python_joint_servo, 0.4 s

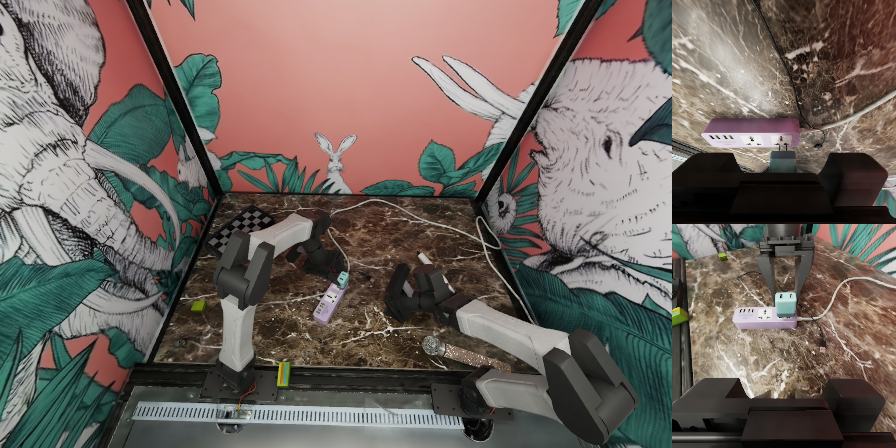R joints 33 73 31 -4 -24 -22, 222 -100 55, 31 68 -67, 90 -44 -2, 36. L joints -24 115 86 -61 24 -89, 300 54 81, -16 -37 -91, 91 -42 1, 38. Camera -134 48 852, 65 4 -76, 7 -100 1
right.servo_j([0.570, 1.274, 0.537, -0.078, -0.411, -0.380])
right.gripper.move(0.036)
left.servo_j([-0.413, 2.016, 1.509, -1.069, 0.416, -1.552])
left.gripper.move(0.038)

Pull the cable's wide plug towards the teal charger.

right.servo_j([0.571, 1.275, 0.542, -0.068, -0.422, -0.382])
left.servo_j([-0.411, 2.007, 1.489, -1.062, 0.408, -1.550])
left.gripper.move(0.000)
